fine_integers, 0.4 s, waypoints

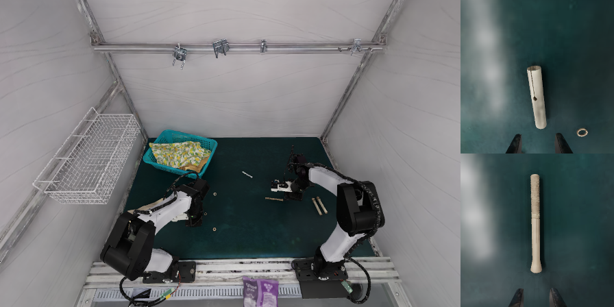R 304 -220 42, 4 25 -97, 98 -17 -1, 22. L 189 207 44, 0 0 -100, 100 0 0, 27. Camera -126 68 882, 65 -2 -76, -2 -100 1
30433,-22039,4202,-22713,-19026,-2796,2178,18897,20735,4380,-22161,-22254,-55,2707

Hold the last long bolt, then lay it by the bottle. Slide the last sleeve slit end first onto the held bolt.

30249,-21811,2277,-22645,-19094,-2777,2296,18973,20667,2369,-22101,-22297,20,2804
